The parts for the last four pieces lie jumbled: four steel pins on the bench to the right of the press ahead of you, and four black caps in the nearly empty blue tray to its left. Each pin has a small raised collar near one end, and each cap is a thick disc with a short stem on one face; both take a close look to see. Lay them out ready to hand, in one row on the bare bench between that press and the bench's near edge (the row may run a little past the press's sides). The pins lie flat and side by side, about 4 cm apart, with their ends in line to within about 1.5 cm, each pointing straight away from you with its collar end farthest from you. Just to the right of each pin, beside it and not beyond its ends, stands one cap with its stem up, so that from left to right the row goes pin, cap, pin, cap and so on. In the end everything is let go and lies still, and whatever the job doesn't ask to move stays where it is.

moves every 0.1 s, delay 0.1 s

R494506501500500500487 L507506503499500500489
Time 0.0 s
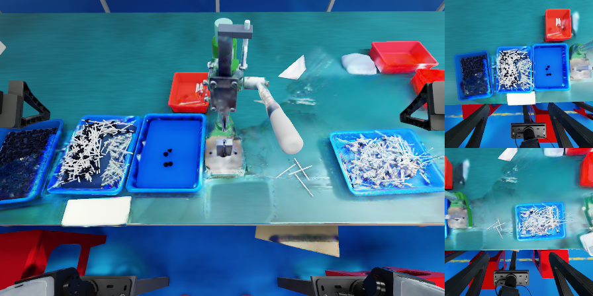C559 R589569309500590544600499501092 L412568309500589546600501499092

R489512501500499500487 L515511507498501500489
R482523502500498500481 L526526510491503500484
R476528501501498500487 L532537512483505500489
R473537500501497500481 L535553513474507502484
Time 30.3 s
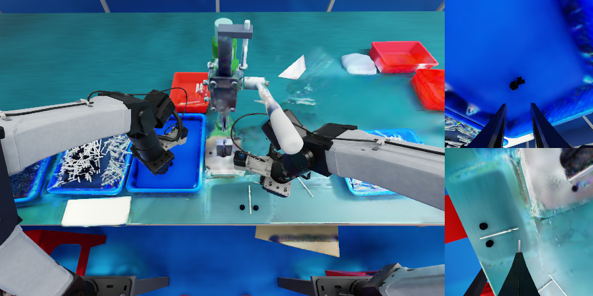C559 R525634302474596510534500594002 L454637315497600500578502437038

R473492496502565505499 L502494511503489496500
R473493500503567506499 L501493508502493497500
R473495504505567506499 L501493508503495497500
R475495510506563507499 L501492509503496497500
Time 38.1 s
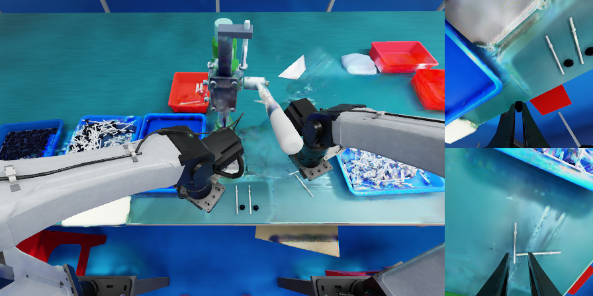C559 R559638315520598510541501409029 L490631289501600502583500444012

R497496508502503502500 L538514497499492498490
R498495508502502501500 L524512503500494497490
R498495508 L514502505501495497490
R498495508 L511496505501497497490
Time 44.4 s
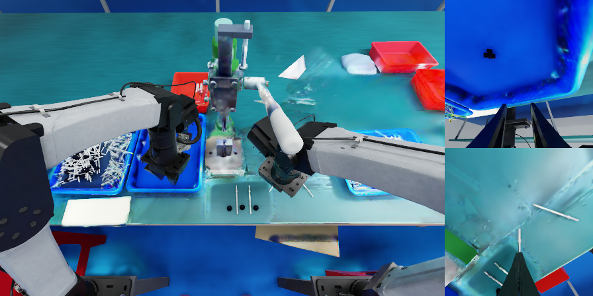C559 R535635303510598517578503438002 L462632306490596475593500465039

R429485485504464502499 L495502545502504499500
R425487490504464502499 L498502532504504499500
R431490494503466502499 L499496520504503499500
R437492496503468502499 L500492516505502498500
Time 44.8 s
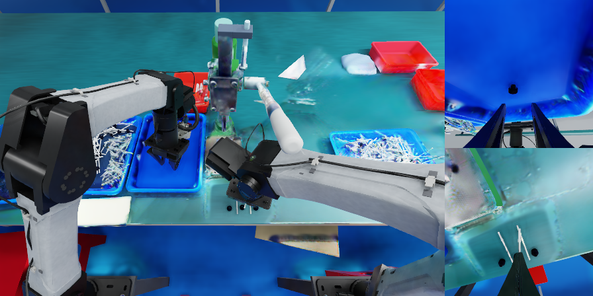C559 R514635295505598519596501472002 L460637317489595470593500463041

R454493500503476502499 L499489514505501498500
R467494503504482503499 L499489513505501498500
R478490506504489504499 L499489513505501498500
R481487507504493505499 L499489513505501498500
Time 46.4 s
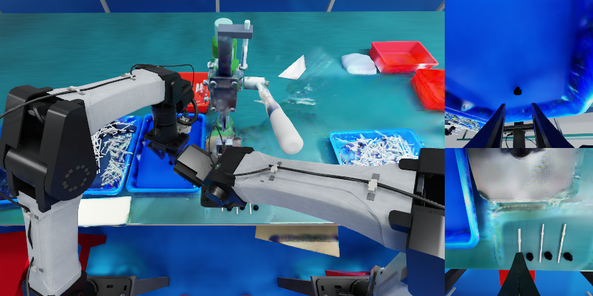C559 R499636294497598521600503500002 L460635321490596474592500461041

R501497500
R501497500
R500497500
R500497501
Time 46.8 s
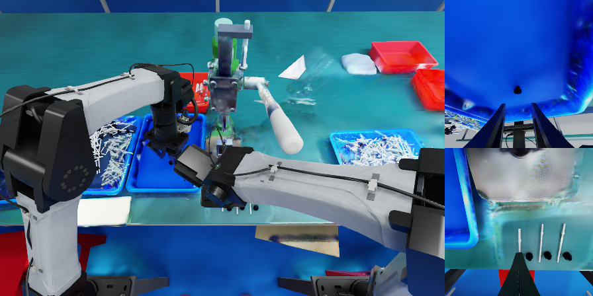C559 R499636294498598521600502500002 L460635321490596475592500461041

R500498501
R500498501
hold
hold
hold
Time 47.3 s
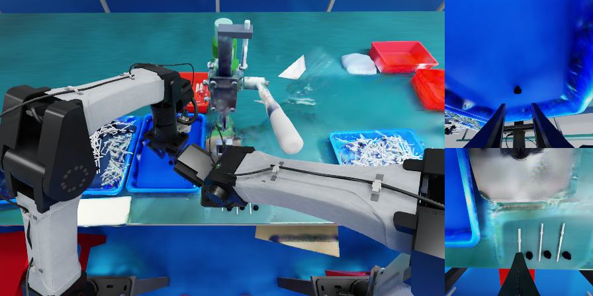C559 R499635294497598521600503500002 L460635321490596475592500461041

hold
R502508500499500498499 L499506500499502501489
R504515499498500496499 L499511500498504501489
R504519499498500495499 L499515500497504502494
R504523499497500495499 L499520499496503502500
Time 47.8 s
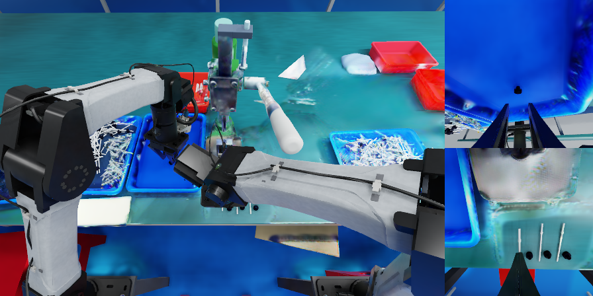C559 R499635294497598521600503500002 L460635321489596475592500460031

R504525499497500494499 L499523499496502503500
R504526499497500494499 L499525498495501503500
R503523499498500495499 L499525498495501503500
R501520500498500497499 L500523498496501502500
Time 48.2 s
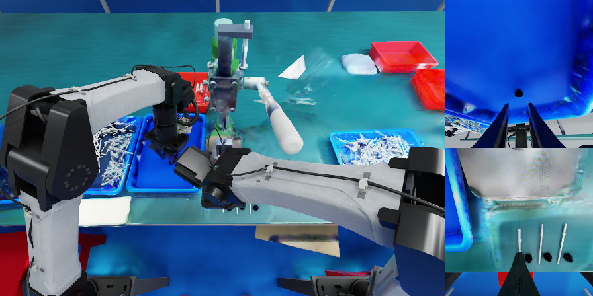C559 R500638294500598520600500500002 L460636321489596474591500459030

R501518501499500497499 L500520498496501502500
R502518500498500497499 L499518497496501502500
R503518499498500496499 L499518496495501502500
R503518499498500496499 L499517496495501502500
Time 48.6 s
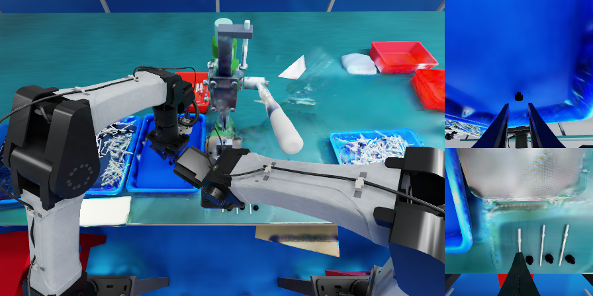C559 R499638294499598520600501500002 L460637322489596475591500459030

R503518499498500496499 L499517496496501502500
R503517499498500496499 L500514498497500502500
R502513499 L500507499
R501507500 L500503499
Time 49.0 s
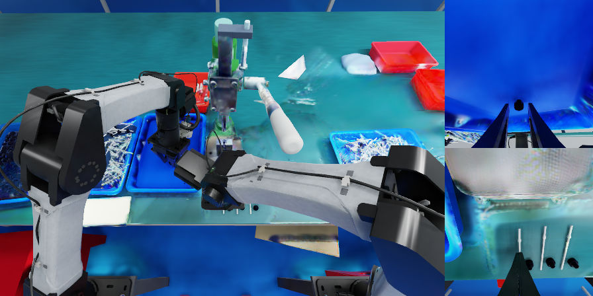C559 R500642294502598519600498500002 L459641321487595471591500458030

R500502501
hold
hold
R500501500501500500514 L500500501500500500469
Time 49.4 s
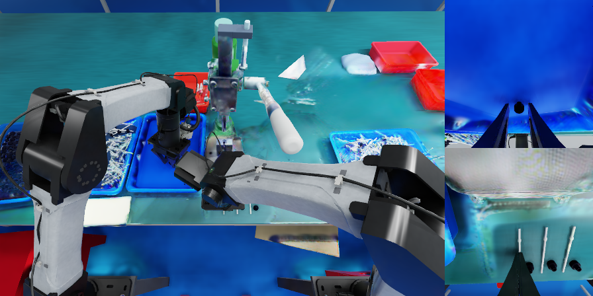C559 R500643294503598518600497500002 L459642321487595471591500458030

R500501500501500500510 L500500501500500500469
R501501500500500500506 L500500501500500500488
R502501500 L500500501500500500488
R502501500 L500500501501500500488
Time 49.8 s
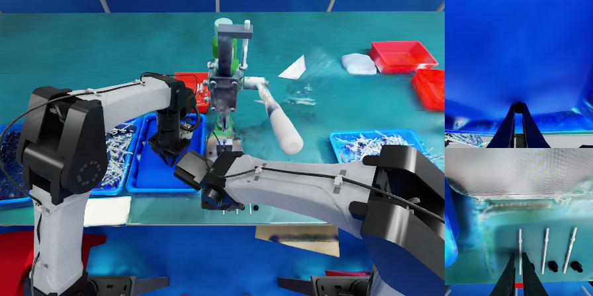C559 R500643294502598519600498500012 L459642321487595471591500458012

R502501499
R499490500502500502500 L501489503503500499490
R496479502503500505500 L502479506506500497490
R494467504505500508500 L504467509510500495490
R492455506507500512500 L505456511513500494490
R504455506506496510500 L509456508519501491490
R519462506504493506500 L512463505522501489490
R544478506502487501500 L517473490525502486490
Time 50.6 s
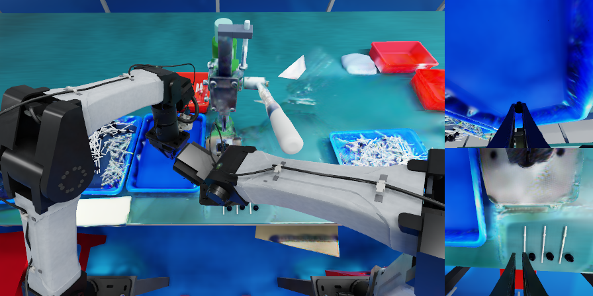C559 R498633296494597524600506502012 L461635325492598484591500458012

R561490507500483498500 L525481478527503483490
R568496507495479496506 L532483466529503481490
R565497506490476496506 L535483462529503480490
R564501504483474494508 L536486456529501478490
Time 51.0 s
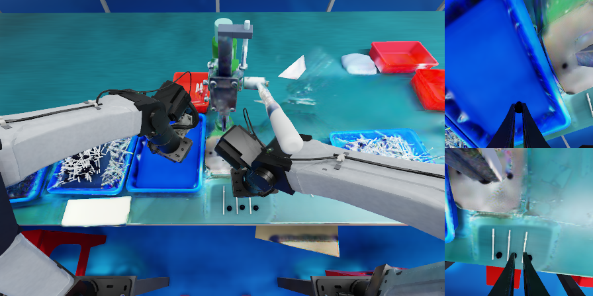C559 R519630301495597522599502513016 L470631322511597522589500454012

R563504502477473493505 L535491452529500478490
R560505505473473493506 L531496449528498479490
R554506512472474493500 L527499449528496481490
R545508515478477495506 L520503453526493483490
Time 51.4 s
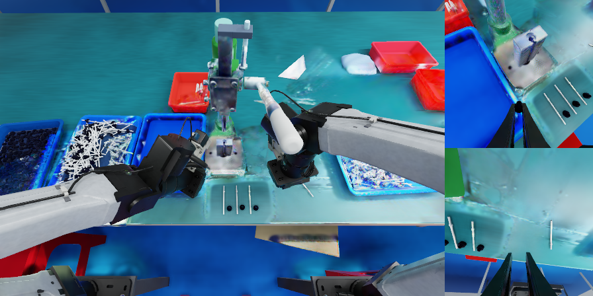C559 R544632303507600493595495531024 L487628308539574554584495446012

R539508515484481497505 L514506458524491485490
R527505511491487500500 L505509468522489488490
R519504509496491501500 L499517473519489492490
R509501504499494501500 L491520482515489496490
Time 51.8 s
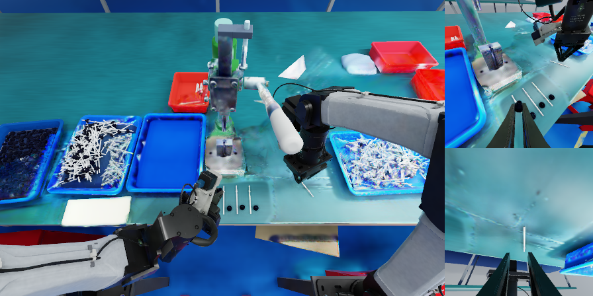C559 R556636307514596477589498545029 L499627293554543573583491444012

R503499502500497501500 L488518488512490498490
L487514495508492500490
L488512497505495503490
L489507499502497503490
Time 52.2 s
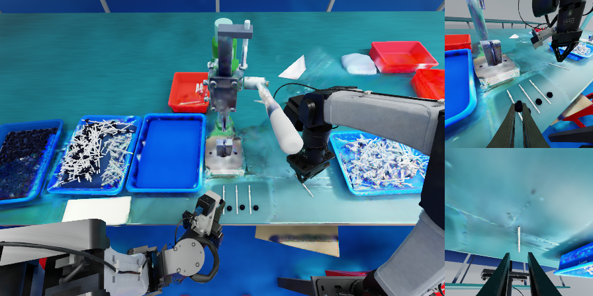C559 R558636307515596477587498549029 L499632289551530581586492449012

L492503498501499503490
L494500497
L494500497
L495500497
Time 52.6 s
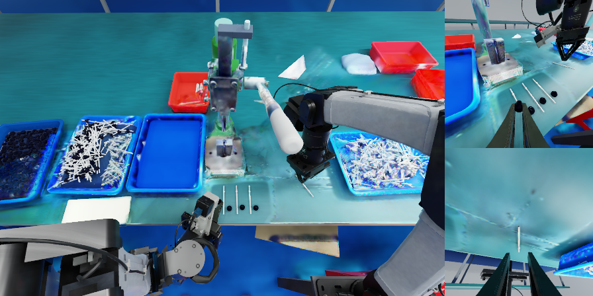C559 R558636307515596477587499549029 L498633290548529582587493451012

R499498501 L495500497
R499498501 L497499497
R499499501 L498498498
R499499501 L500497499
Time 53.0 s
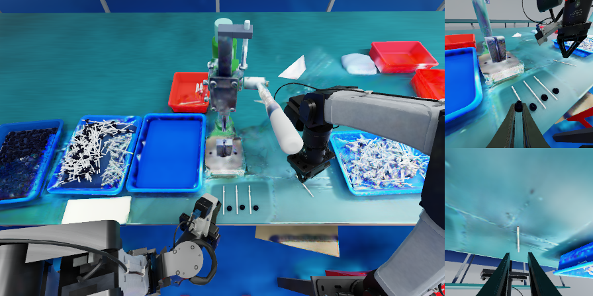C559 R558636307515596477587499549029 L497634289548531582587495451012

L500496500
L501496500
L501497500
hold
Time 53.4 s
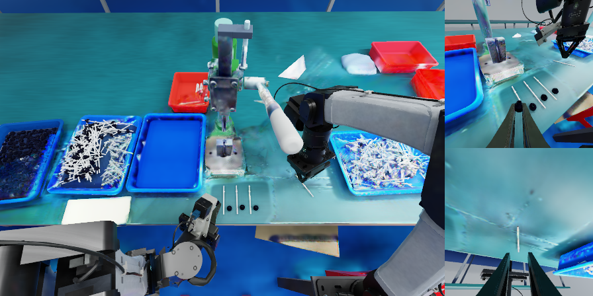C559 R558636308515596477587499549029 L497633289548530582587495451012

hold
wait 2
R500503499498499500488 L499505501501500500490
R500508498497499500488 L499511501501499501490
R500513498496499499493 L496519501500499504490
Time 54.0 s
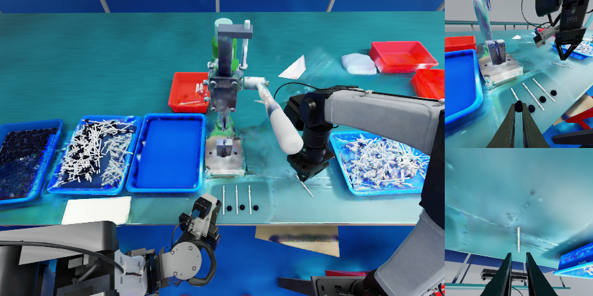C559 R558636308514596477587499549021 L497632289549528583587493451012

R501518497495499498500 L494524500499500508490
R501519497494499498500 L496519500499500506490
R500517498496500499500 L496517500499500505490
R500513499 L497514500499500504490
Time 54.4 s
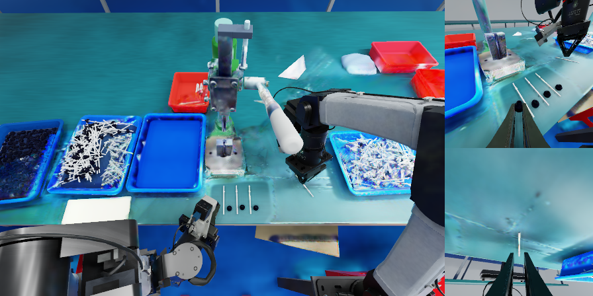C559 R558639307515595473587500550017 L496637289547531583587497451012

R500511500 L497512500499500504490
R501509498 L498509500499500503490
R501508497497500499500 L498509500
R501507497 L498509500
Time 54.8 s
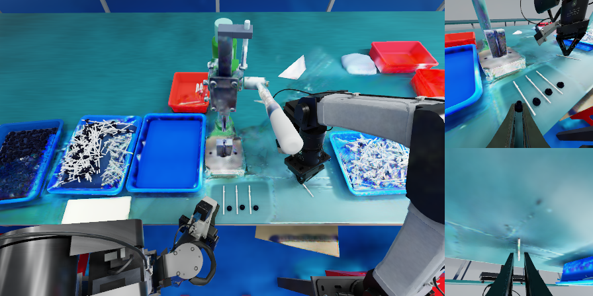C559 R558641308515595473587500549017 L496638289547531582587498451012

R501507497 L498509500
R500507498 L498507500
R500505498 L500504500
R500503499 L500502501
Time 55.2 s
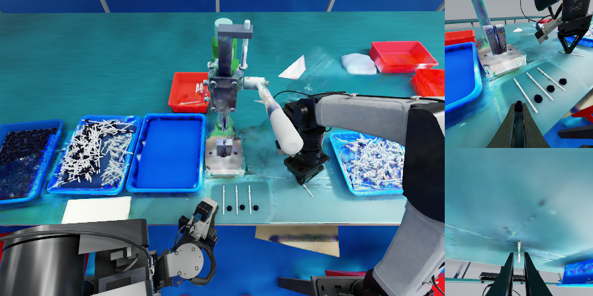C559 R558642307515595471587501549017 L495640289546533582587500451012

hold
hold
hold
hold
hold
L502499500
L502499500
L502499500
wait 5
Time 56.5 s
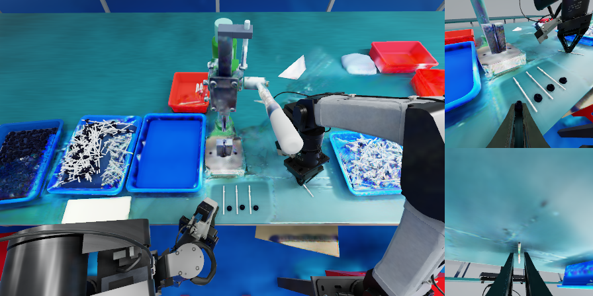C559 R558642307516594471587501549017 L495640289547533582587500451012

R500500500500500500483 L500500500500500500514
R500500500500500500483 L500500500500500500509
L500500500500500500506
hold
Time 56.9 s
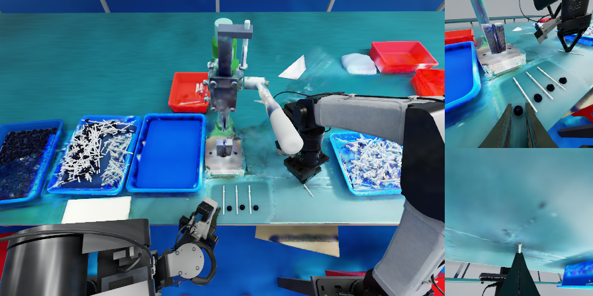C559 R558642307516595471587501550002 L496640289547533582587500451022

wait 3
R499492502503500501499 L503490501501500497500
R498484505506500502499 L506480501502500493500
R497475508510500503499 L509469502503500489500
R496466511513500504499 L510460503504500486500
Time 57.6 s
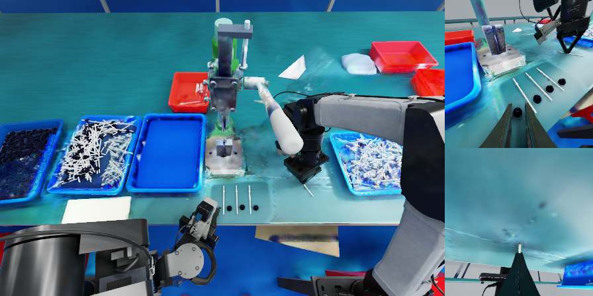C559 R558642307515595472587501549002 L496639289547532582587499451021

R494463505512489504499 L504466508501500491500
R492467497509477503499 L497476512498500496500
R484475482506459502499 L486481523494501500500
R476480470504445500499 L478483530491502502500
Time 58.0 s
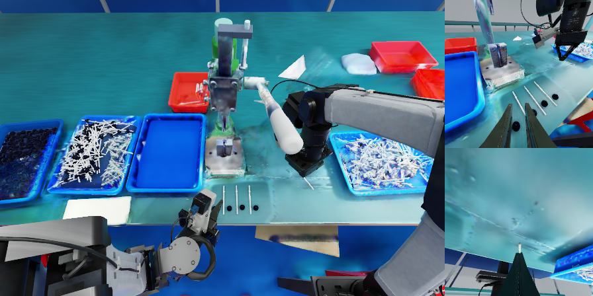C559 R555635309513598482581500559002 L496630292548529583587493452021

R468484465503436499499 L471481529489503502508
R464486468503433499499 L469481524488506502508
R459489472503432498499 L466481516488508501509
R456491475503432496499 L465480512489509501505
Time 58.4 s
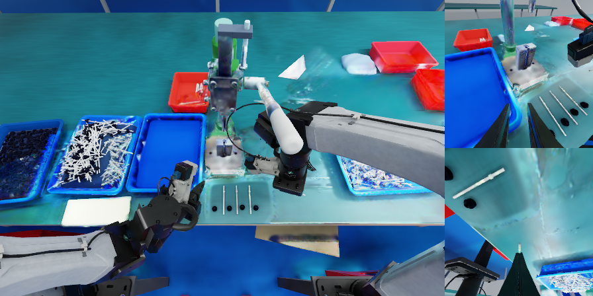C559 R542632298519598494528501596002 L482627303541545579590494457029

R451493480504433495499 L465477504491509502507
R448493485505434495499 L464475500492510503505
R442494493506434495499 L462473493494509505507
R436496499507434495499 L460472488495509506505
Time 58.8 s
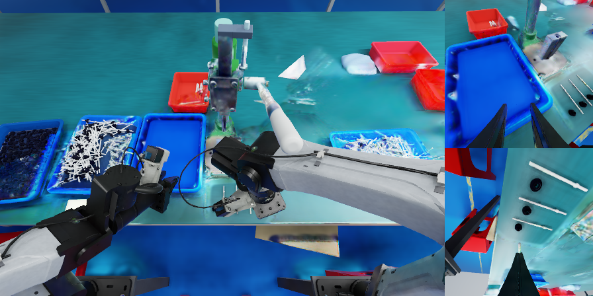C559 R523631290519598509459499591002 L464625305537562569591494458038

R435498503508434495499 L465475484497509506500
R434499506508434495499 L470477484499509506500
R445500509508440495499 L482482487501508505500
R455501510508445495499 L490486492502507504500
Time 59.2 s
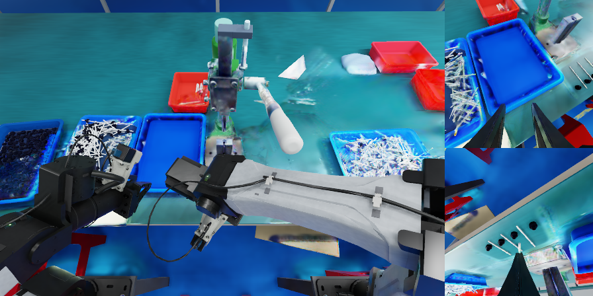C559 R500633289507597524411495546002 L449621298532572561590497456042

R473501508507459495499 L498489497503506502500
R484500506506469495499 L500491499503504500500
R493497503505481496499 L502491500503503499500
R497496502504489498499 L502492500
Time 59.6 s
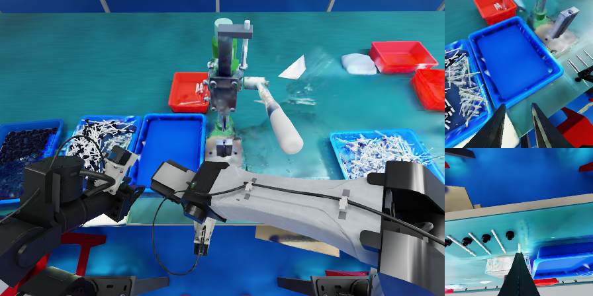C559 R490636291498596529400496507002 L447620297533573560588500452042

R499496501503494499499 L502493500
R500496501503497499499 L501494500
R501496500503498499499 L501494501
R501496500503499499499 L501495501
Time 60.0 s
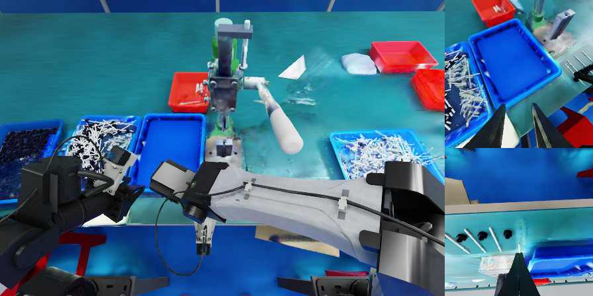C559 R489636292497596529400496501002 L447619297534572560587500451042

R501496501 L500497501
R502497501
R502497501
R501497500
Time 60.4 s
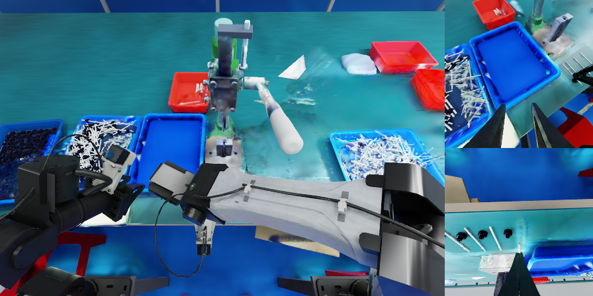C559 R489636292497595531400497500002 L447618297535572561587500451042

R501498500
R501498499
R501498499
R501498499
R501498499
R500498500
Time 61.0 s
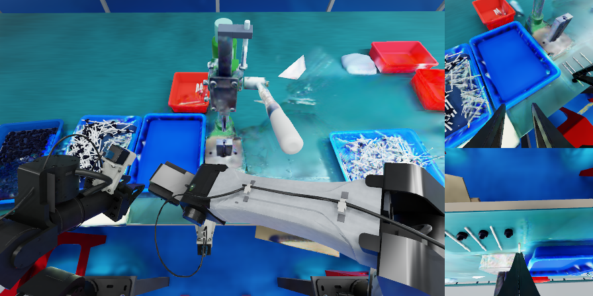C559 R490636292498595532400498500002 L447618297535572561587500451042

R500497500
R499497500
R499497500
hold
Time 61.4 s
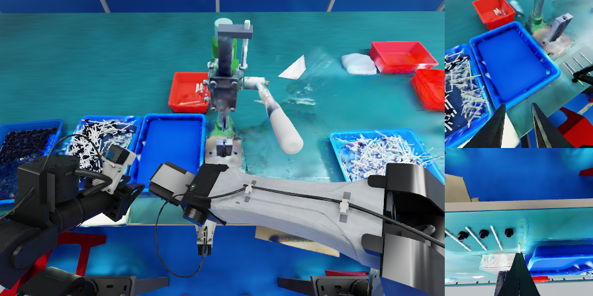C559 R490635292497595532400497500002 L447618297535572561587500451042

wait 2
R500507501499500499499
R501515502498500497499
R501519502498500497499
R501523502498500496499
R502525501497500495499
R504528500497500494499
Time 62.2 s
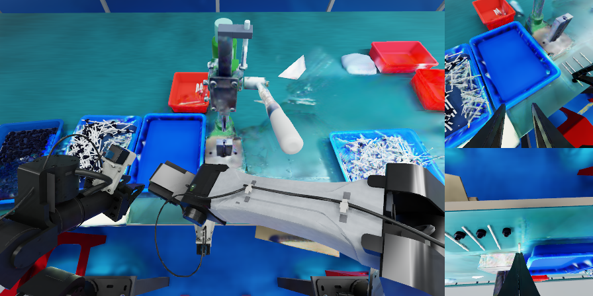C559 R489636292497595532400497500002 L447618297535572561587500451042

R503524501497500495499
R502521501498500496499
R502519501498500496499
R502518501498500497499
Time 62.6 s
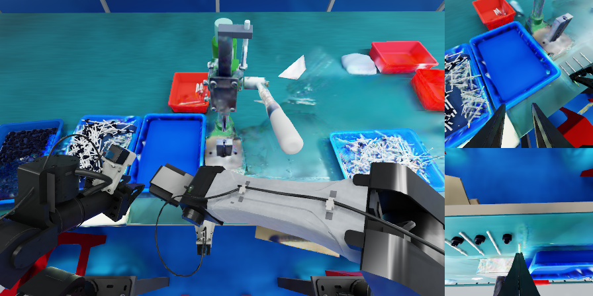C559 R489638292498595531400498500002 L447618297535572561587500451042

R503518501498500496499
R503517501498500496499
R504517500498500496499
R503514501498500497499
